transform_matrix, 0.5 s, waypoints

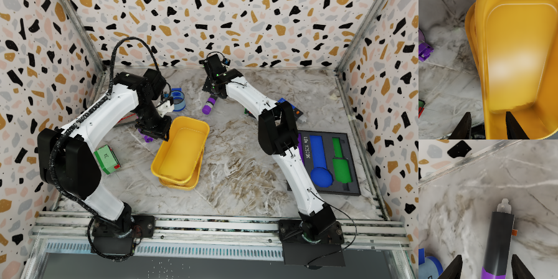R 557 16 74, 61 14 -78, -20 -93 -32, 54. L 266 187 155, -4 -14 -99, -31 -94 15, 37. Camera -136 0 842, 50 3 -87, 3 -100 -2
right matrix: 0.771 -0.197 0.605 0.557 -0.347 -0.927 0.140 0.016 0.534 -0.318 -0.783 0.074; gripper: 0.054
left matrix: 0.950 -0.309 -0.038 0.266 -0.311 -0.940 -0.140 0.187 0.008 0.145 -0.989 0.155; gripper: 0.037

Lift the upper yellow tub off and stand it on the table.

right matrix: 0.797 -0.217 0.564 0.564 -0.334 -0.936 0.111 0.016 0.504 -0.277 -0.818 0.025; gripper: 0.053
left matrix: 0.955 -0.295 -0.036 0.265 -0.297 -0.945 -0.137 0.184 0.006 0.142 -0.990 0.110
